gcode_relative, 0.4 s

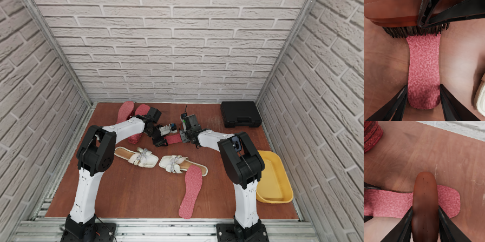R 473 -87 44, 61 22 -76, 37 -93 3, 43. L 442 35 15, 15 -42 -89, -96 -28 -4, 57. Camera -52 -57 802, 63 -1 -78, 0 -100 1

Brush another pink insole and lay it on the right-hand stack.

T1 G91 G1 X16.4 Y-33.7 Z0.2 A-0.1 B-0.1 C0.2 S28.3
T2 G91 G1 X3.2 Y1.0 Z-0.8 A0.0 B-0.5 C0.6 S46.0
